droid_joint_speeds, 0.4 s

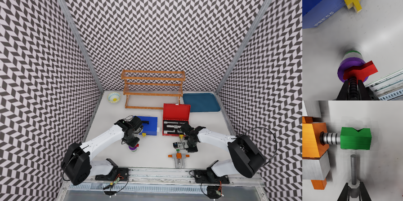R joints 34 82 37 -45 1 -61, 169 -195 19, 0 -1 -100, 100 8 0, 15. L joints -36 72 49 -64 -1 -2, 166 189 98, 4 -3 -100, -55 -83 0, 15. Camera -139 46 908, 64 3 -77, 3 -100 -1

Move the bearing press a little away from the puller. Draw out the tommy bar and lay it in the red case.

[-0.33, 0.19, 0.65, -0.46, -0.01, -0.27, 1.00, 0.00, 0.00, 0.08, -0.08, 0.00, 0.00, 0.63]
